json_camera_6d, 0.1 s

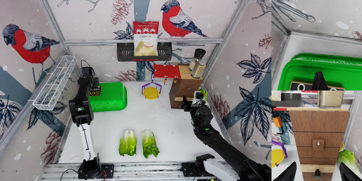R 347 44 794, 7 -71 70, 100 5 -6, 78. L -347 -67 1053, -10 -3 99, 99 -14 10, 0. Camera 884, -1 -66 -75
{"right": {"position": [0.347, 0.044, 0.794], "rotation": [-0.009, -0.705, -0.709, 0.997, 0.045, -0.057], "gripper": 0.078}, "left": {"position": [-0.347, -0.067, 1.053], "rotation": [-0.135, -0.990, -0.045, 0.986, -0.138, 0.096], "gripper": 0.000}}

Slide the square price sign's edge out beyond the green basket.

{"right": {"position": [0.347, 0.045, 0.794], "rotation": [-0.009, -0.706, -0.709, 0.997, 0.045, -0.057], "gripper": 0.078}, "left": {"position": [-0.326, -0.076, 1.052], "rotation": [-0.005, -0.999, -0.047, 1.000, -0.005, -0.001], "gripper": 0.000}}
